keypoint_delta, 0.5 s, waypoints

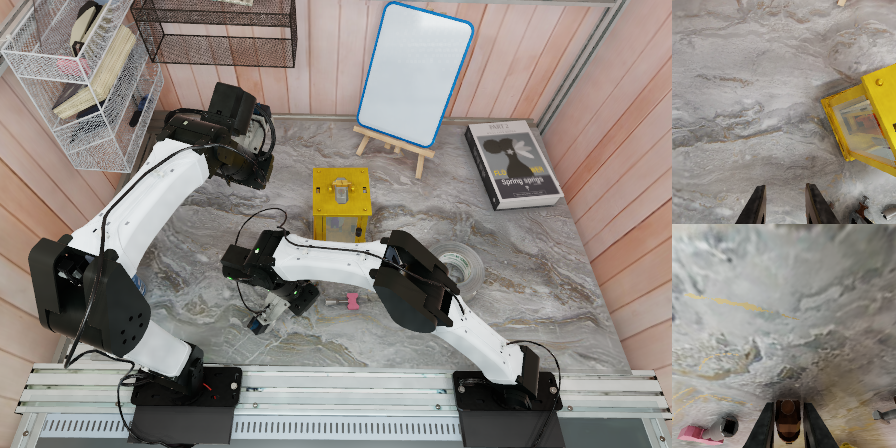R -52 824 341, 21 96 19, -70 2 71, 16. L -139 619 512, 17 86 48, 94 0 -33, 25. Camera 839, 2 84 54, 100 -2 0

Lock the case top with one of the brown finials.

R500492500488500511511500488 L500500500504499499496500502
